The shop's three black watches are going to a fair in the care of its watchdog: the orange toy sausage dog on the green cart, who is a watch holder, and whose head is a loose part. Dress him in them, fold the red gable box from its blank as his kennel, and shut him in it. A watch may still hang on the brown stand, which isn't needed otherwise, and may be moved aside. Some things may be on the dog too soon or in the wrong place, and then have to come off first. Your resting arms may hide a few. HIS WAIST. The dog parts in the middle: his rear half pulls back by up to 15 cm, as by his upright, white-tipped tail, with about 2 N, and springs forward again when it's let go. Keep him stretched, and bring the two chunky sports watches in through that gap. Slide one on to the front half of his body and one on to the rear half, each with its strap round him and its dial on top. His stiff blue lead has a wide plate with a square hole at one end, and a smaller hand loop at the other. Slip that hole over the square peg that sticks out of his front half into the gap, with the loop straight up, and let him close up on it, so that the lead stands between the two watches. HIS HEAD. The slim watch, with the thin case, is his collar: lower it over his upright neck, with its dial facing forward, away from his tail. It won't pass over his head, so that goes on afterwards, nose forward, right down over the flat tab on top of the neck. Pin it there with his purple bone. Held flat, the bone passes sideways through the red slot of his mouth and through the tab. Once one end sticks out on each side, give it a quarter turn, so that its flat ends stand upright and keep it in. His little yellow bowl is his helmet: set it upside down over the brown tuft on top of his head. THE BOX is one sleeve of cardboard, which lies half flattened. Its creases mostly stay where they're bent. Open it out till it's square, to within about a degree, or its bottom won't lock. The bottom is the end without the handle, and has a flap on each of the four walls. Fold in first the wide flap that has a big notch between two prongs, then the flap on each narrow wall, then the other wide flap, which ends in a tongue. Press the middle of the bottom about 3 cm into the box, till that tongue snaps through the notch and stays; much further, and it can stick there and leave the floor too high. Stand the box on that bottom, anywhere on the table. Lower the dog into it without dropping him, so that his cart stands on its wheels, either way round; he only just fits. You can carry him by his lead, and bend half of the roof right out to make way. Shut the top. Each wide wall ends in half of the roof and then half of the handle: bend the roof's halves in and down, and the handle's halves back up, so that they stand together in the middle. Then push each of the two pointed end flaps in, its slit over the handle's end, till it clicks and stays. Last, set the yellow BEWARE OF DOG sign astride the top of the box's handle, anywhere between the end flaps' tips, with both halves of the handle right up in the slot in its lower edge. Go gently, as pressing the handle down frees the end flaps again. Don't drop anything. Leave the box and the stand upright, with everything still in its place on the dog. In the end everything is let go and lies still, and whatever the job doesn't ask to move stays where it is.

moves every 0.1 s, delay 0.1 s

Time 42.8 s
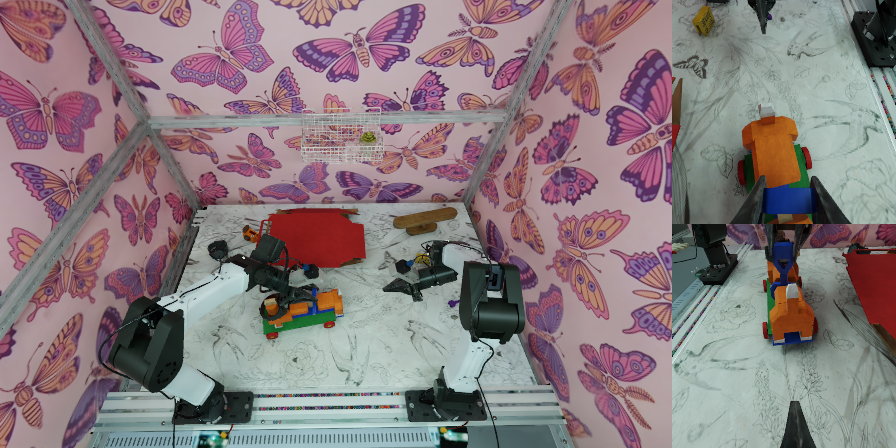C551 R532699345409541493493500600000 L484696338579561492495494400032

R500500500500500500509 L503496500
L502496501
L502495501
L502495501
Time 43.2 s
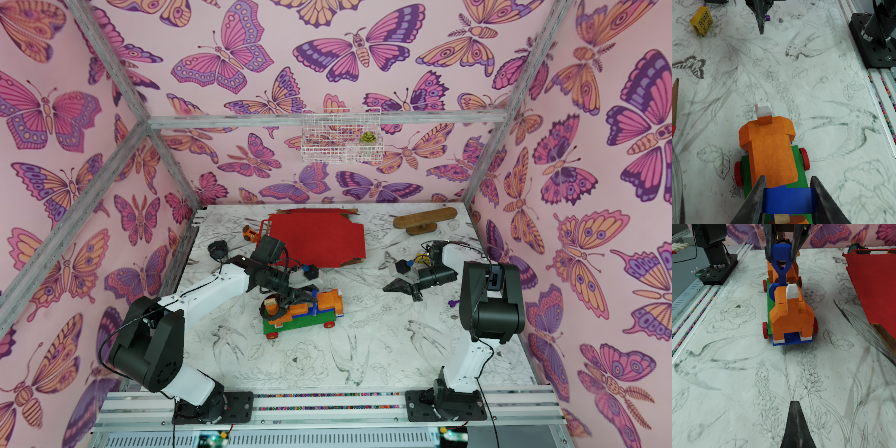C551 R532699345409541493493500600000 L484696338579561492495494400032

L502495501
L502495501
L502495501
L502496501
L502496501
L501496501
L501497501
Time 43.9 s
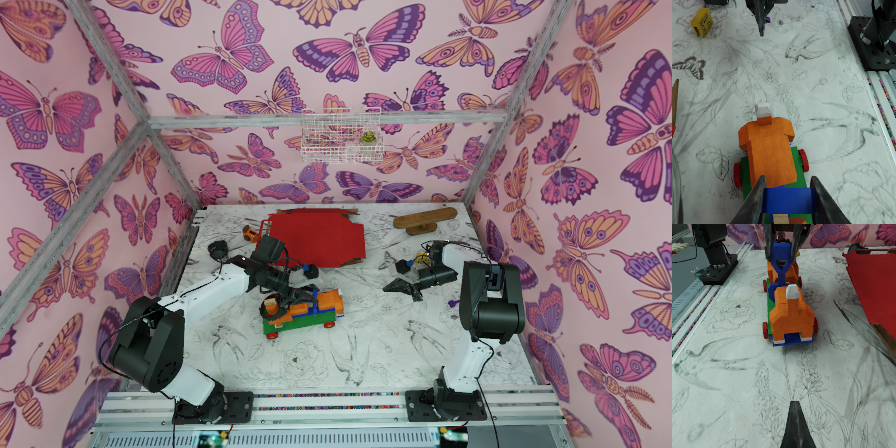C551 R532699345409541493493500600000 L484695338579560492495493400032

L501497501
R492500499500499501540 L501497501
R485499499500498501540 L501497501
R471498499500497502521 L501497501
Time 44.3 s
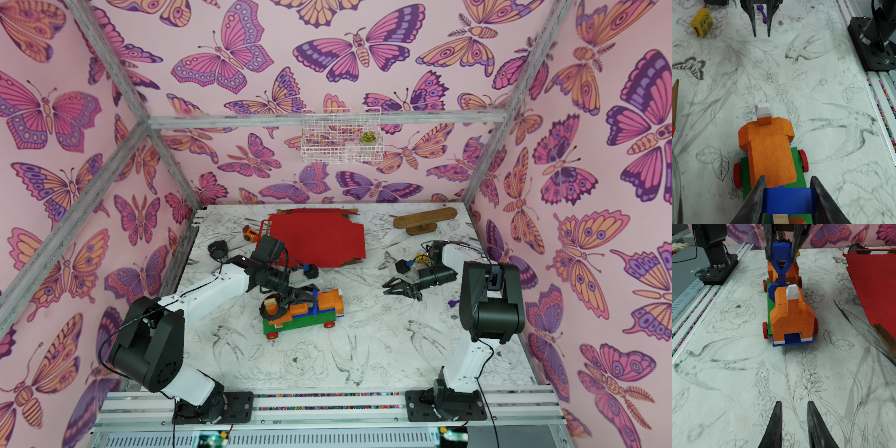C551 R531700345409541492491500600039 L484695338580560492495493400032

R461496500500496504500 L501497501
R467494501500498504500 L501498501
R466491504501499505500 L500498501
R464489505501500506500 L500498501
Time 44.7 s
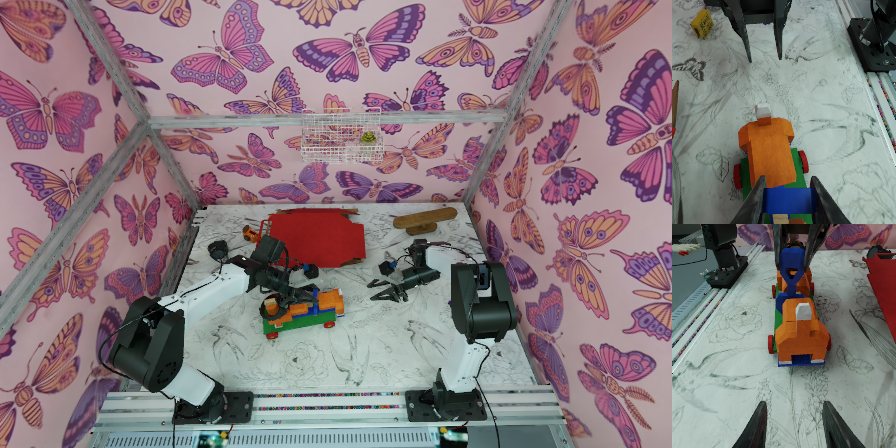C551 R519701344410540485484503599039 L485695338580560492495493400032

R470489504502500506500 L500498501
R469489503502499506500 L500498501
R472489505502500506500 L500498501
R479490505502500505500 L500498501
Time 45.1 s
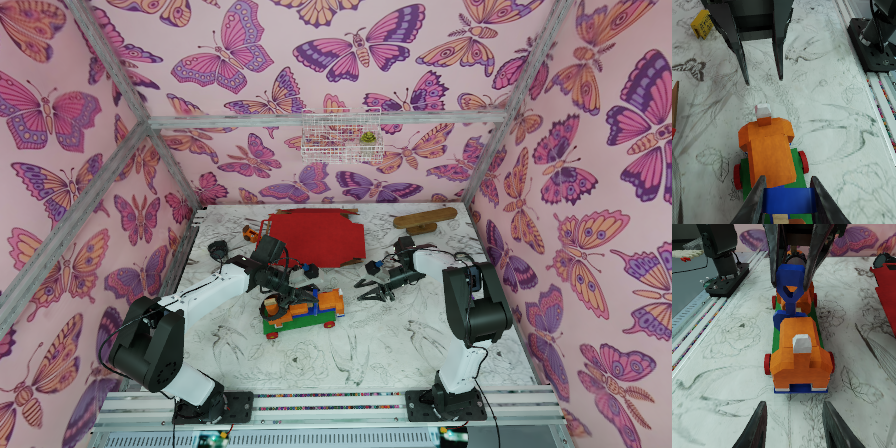C551 R510700344409538483483503598039 L485695338580560492495493400032

R480491502502500505500 L500498501
R482492501502501505500
R486493501502501504500
R486492501503500504500
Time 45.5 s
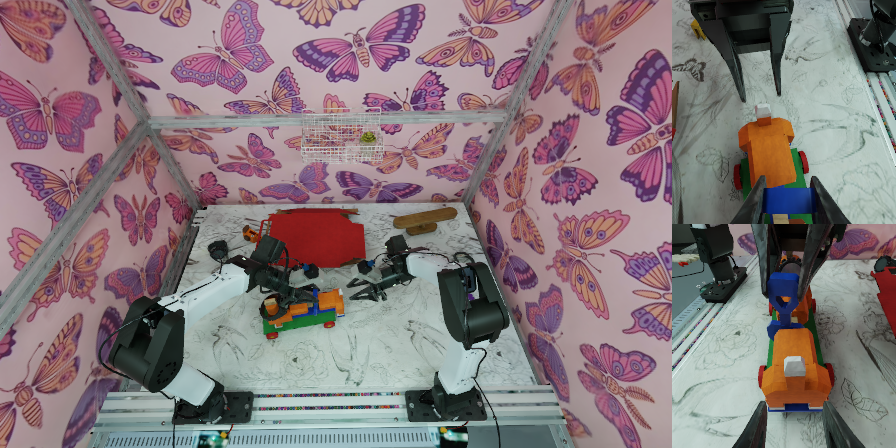C551 R505701344409537482482505598039 L485695338580560492495493400032

R487491502504501504500
R488493501504500504500
R490493500504500504500
R490493502504500504500
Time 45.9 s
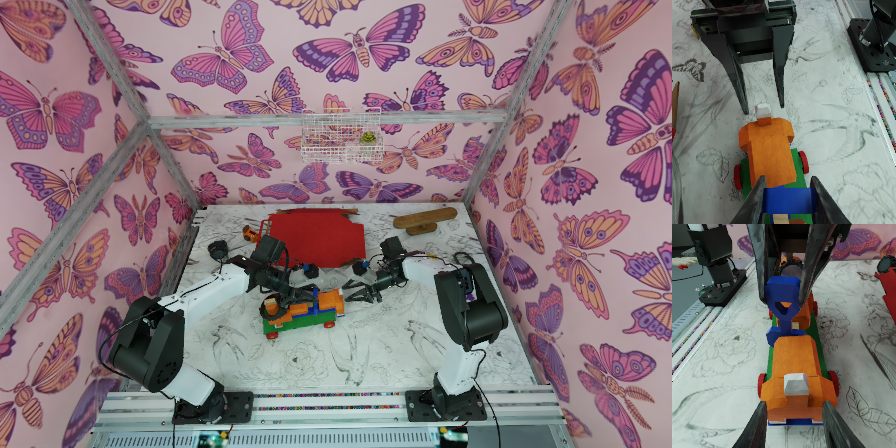C551 R502702343409537482482505598039 L485695338580560492495493400032

R490494501504501503500
R489495499504500503500
R491494500504500503500
R494492502505500503500
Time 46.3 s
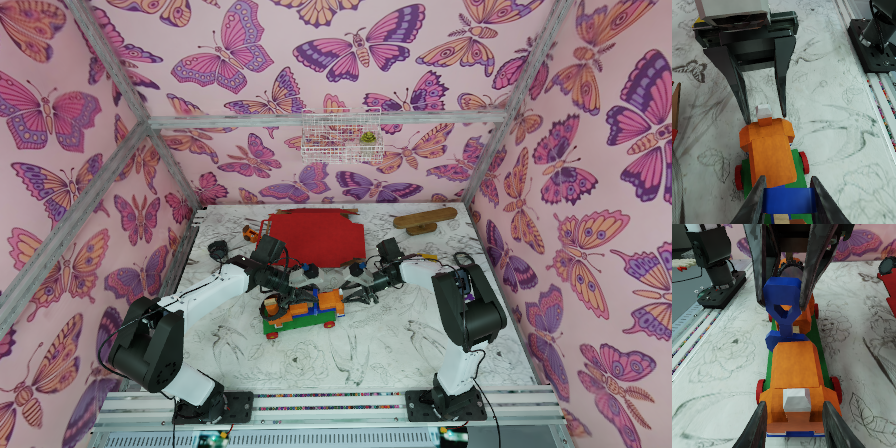C551 R500703343409536481482506598039 L485695338580559492495494400032

R496492503505501503500
R497492502505500502500
R497492501504500502500
R497492501505500502500
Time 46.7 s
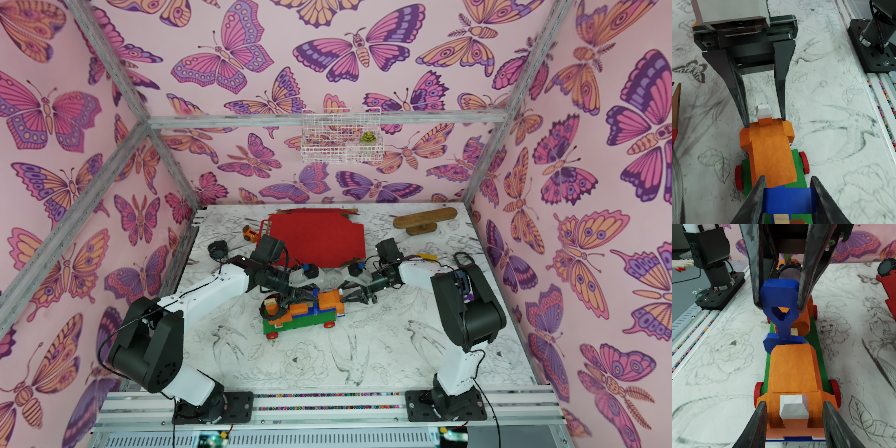C551 R499703343408536482483505598039 L485695338580559492495494400032

R497492501505500502500
R497492501505500502500
R498492501505500502500
R498492501505500502500
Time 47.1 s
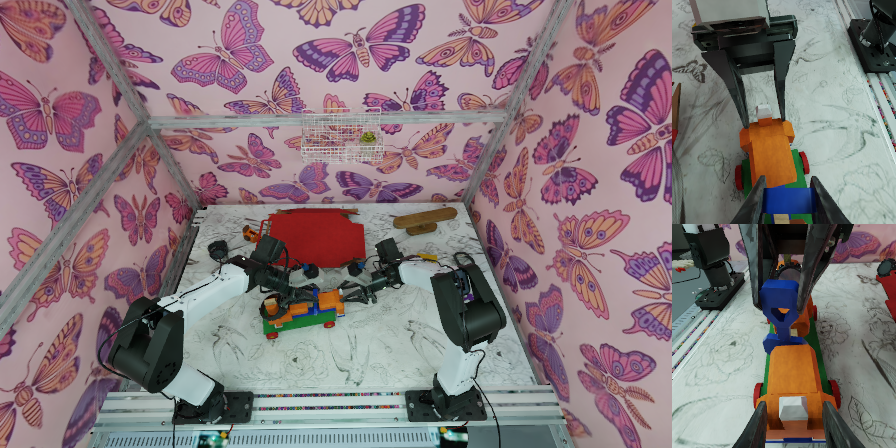C551 R499703343408536482483505598039 L485695338580559492495494400032

R498492501504500502500
R498492501504500502500
R498492501505500502500
R498492501505500502500
R498492501505500502500
R498492501505500502500
R498492501505500502500
R498493501504500502500
R499496501
hold
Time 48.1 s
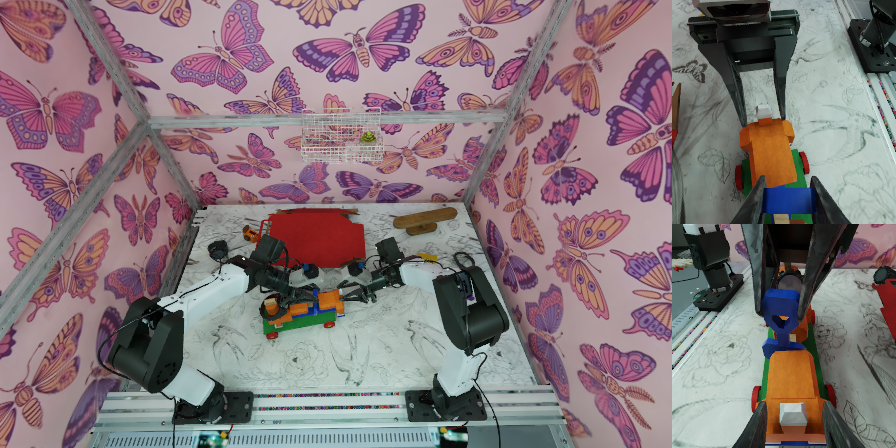C551 R499701344408535484483501599039 L485695338580559492495494400032

hold
hold
R500500500500500500495
R500500499500500500495
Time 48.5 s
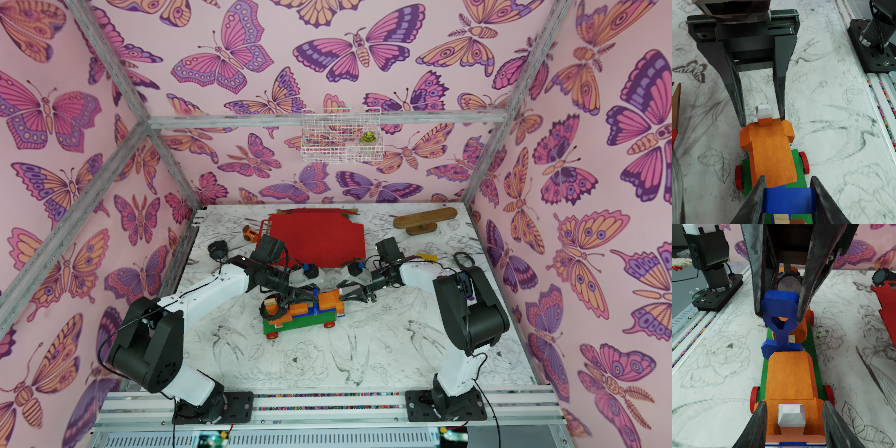C551 R499701344408535484483501599037 L485695338580559492495494400032

R500500500500500500495
R500500500500500500495
R500500500500500500495
R500500500500500500495
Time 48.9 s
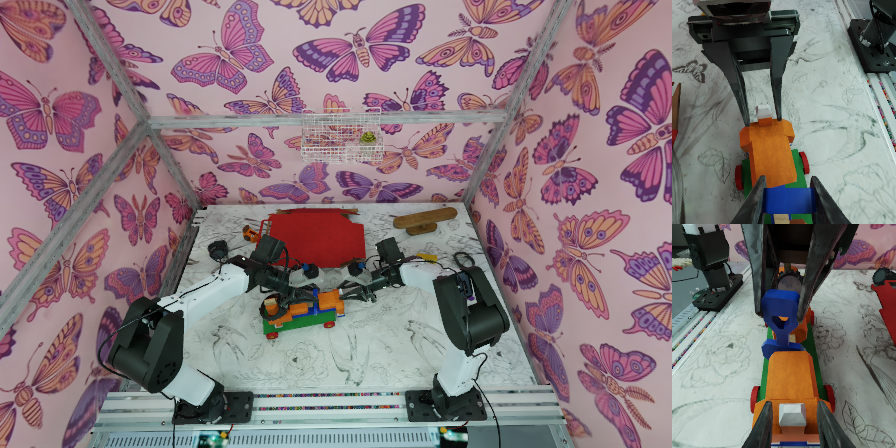C551 R499701344408535484483501599030 L485695338580559492495494400032

R500500500500500500495
R500500500500500500495
R500500500500500500495
R500500500500500500495
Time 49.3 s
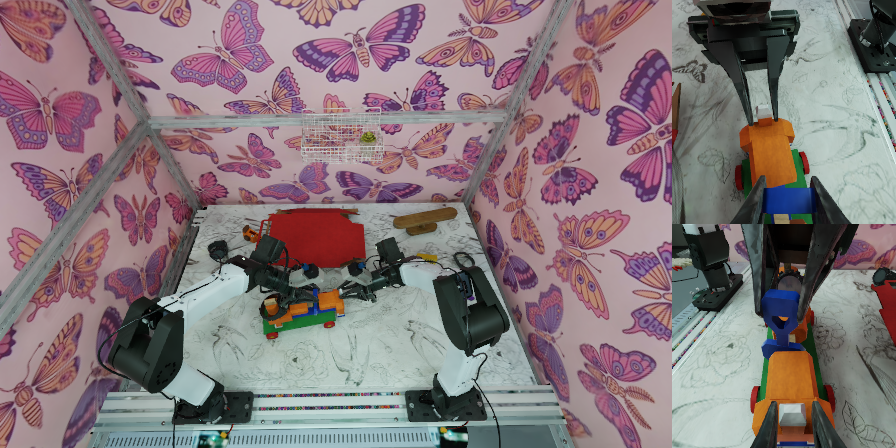C551 R499701344408535484483501599023 L485695338580559492495494400032

R500500500500500500495
R500500500500500500495
R500500500500500500495
R500499500500500500495
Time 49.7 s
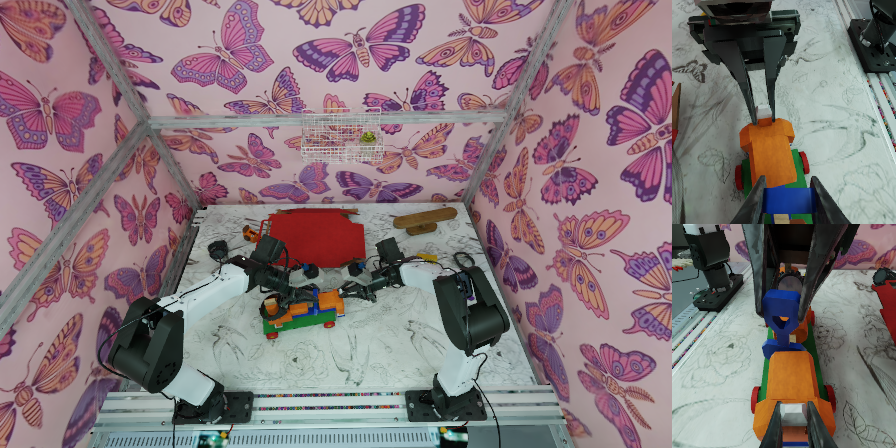C551 R499701343408535483483501598016 L485695338580559492495494400032

R500500501500500500495
R500500501500500500495
R500500501500500500495
R500500501500500500509
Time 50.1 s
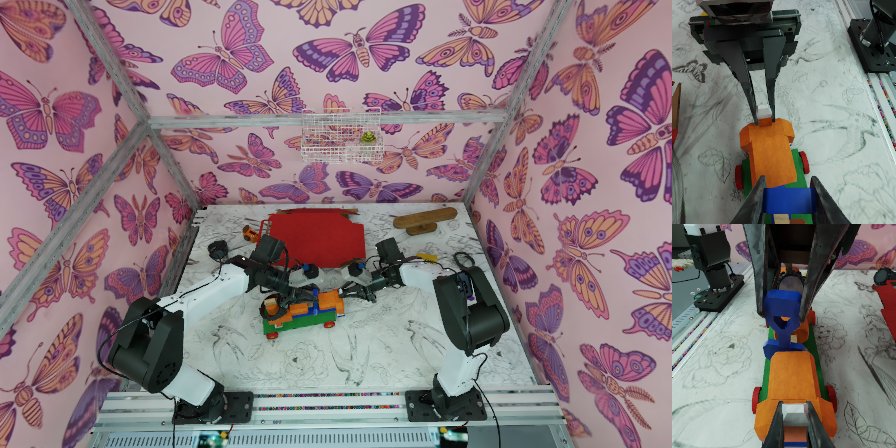C551 R499701343408535483483501598015 L485695338580559492495494400032

hold
R506499502
R512499503
R518498504500500501500
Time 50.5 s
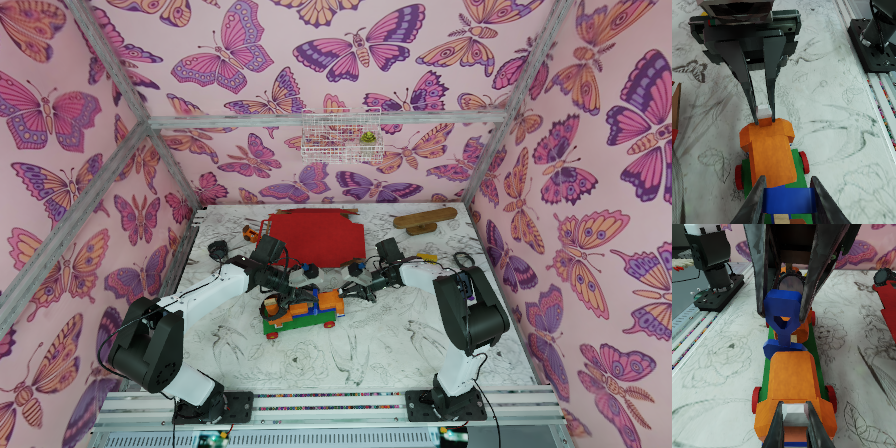C551 R499701343408535483482500598015 L485694338580559492495494400032

R522498505
R518497504
R516497503498499503500
R513497502498499504500
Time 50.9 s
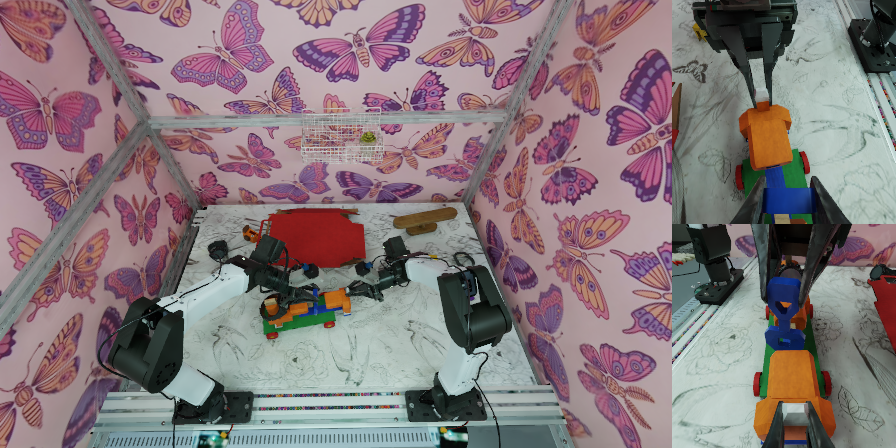C551 R505701344408536484483499599015 L485694338580559492495494400032

R513497503498499505500
R512496502498499505500
R508496502498499504500
R508496502497499504500
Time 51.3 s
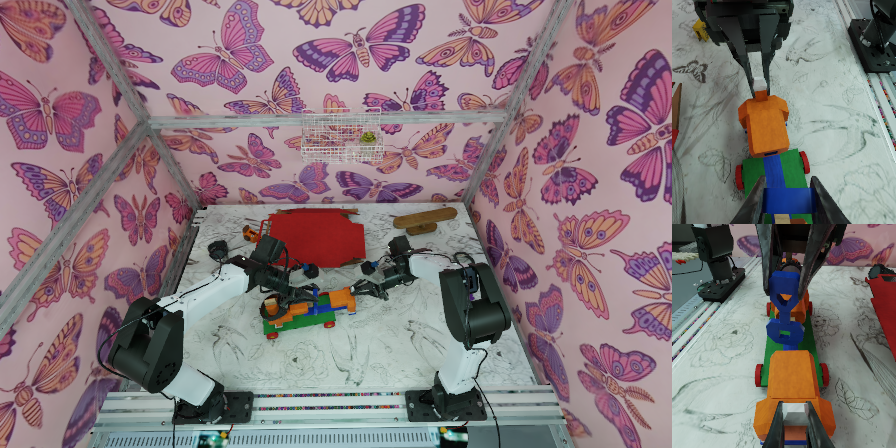C551 R508701345408536484482499598015 L485694338580559492495494400032

R508496502497500504500
R510496502497500505500
R508496501497500505500
R505496501497500505500
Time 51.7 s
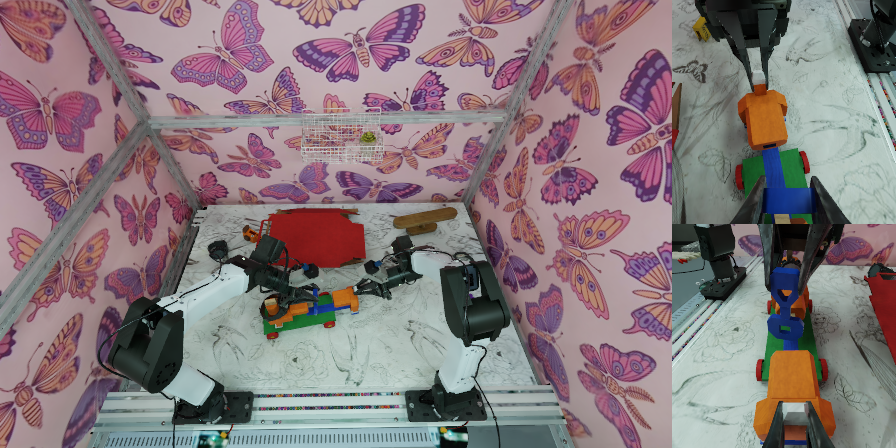C551 R511701345408535483482499598015 L485694338580559492495494400032

R502496500497500504500
R501496500497500504500
R501496500497500504500
R501496500497500504500
R501496500497500504500
R501496501497500504500
R501496501497500504500
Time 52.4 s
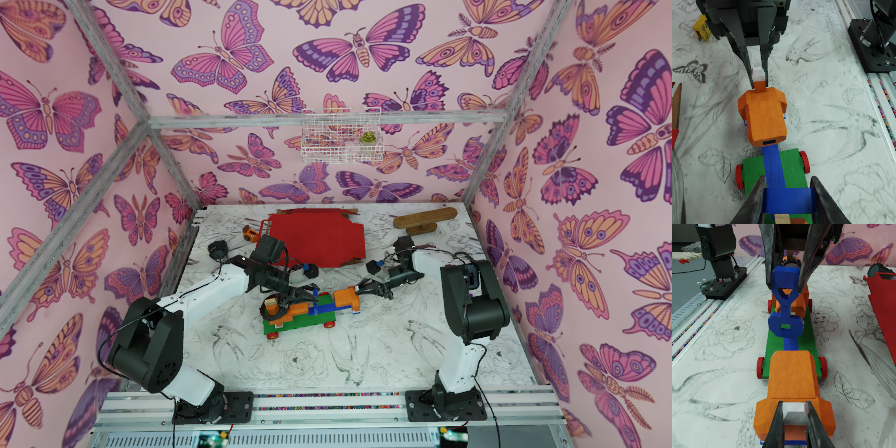C551 R511701345408535483482499598015 L485694338580559492495494400032

R501496500497500504500
R500496500497500504500
R500496501497500504500
R500496500497500504500
R500496500497500504500
R500496501497500504500
R500496500497500504500
R500496501497500504500
R500496500497500504500
R500496500497500504500
R500496501497500504500
R500496501497500504500
R500496501497500504500
R500496500497500504500
R500496500497500504500
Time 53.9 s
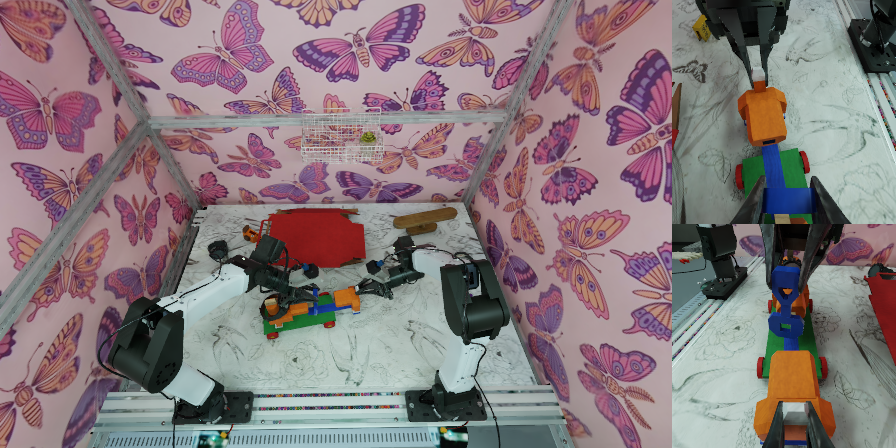C551 R511701345408535483481499598015 L485694338580559492495494400032

R500496500498501504500
R501496500498501504500
R501496500498501504500
R500496500498501504500 L505499501
R500496500498501504500 L511497502
R501496500498501504500 L513488503
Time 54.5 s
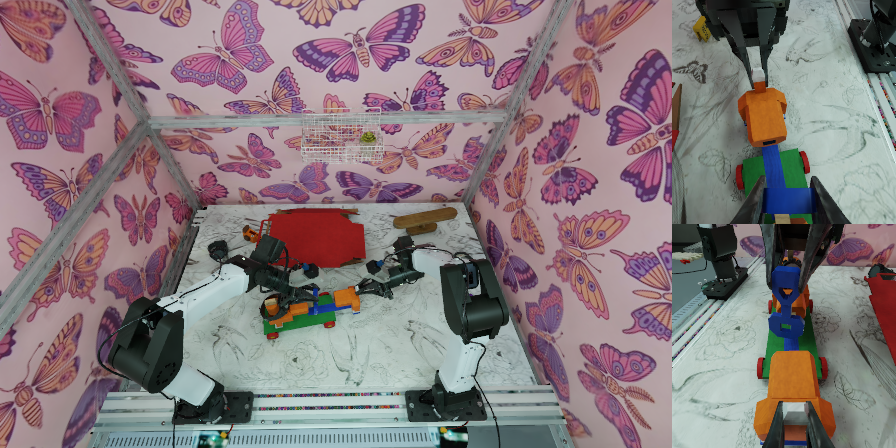C551 R511701345408535483481499598015 L486694338580559492494494400032

R501496500498501504500 L513482504
R501496500498501504500 L507469504498498501490
R500496500498501504500 L502461502496497503490
R501496500498501504500 L487454501488490506490
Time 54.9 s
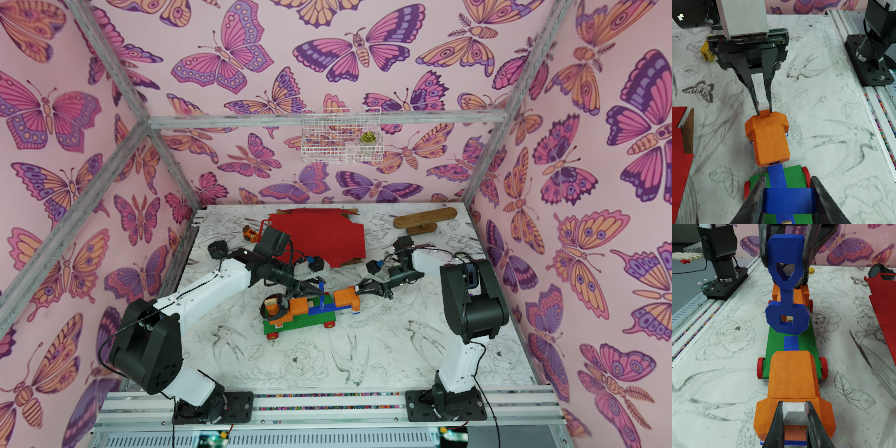C551 R511701345408535483481499598015 L490683340582557492493496400032

R501496500498501504500 L475450499482483509490
R505496498498502504500 L462458497473475511490
R508496496498503504500 L453468498468470513490
R512496493498505504500 L451486500463467514490
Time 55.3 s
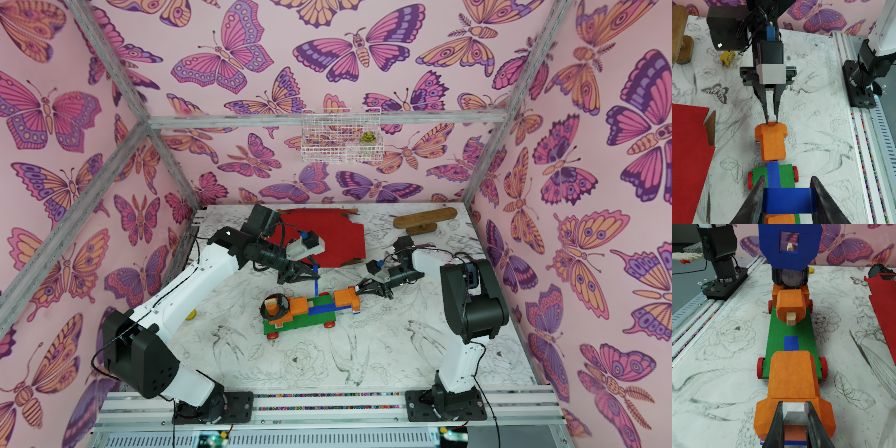C551 R512701345407534483482499598015 L483664342580560498511482402032

R514496490498505503500 L453499501461466514490
R515496489498505502500 L456511504461465513490
R514496489498505501500 L457518507461465513490
R514496488498505501500 L459525512462464512490
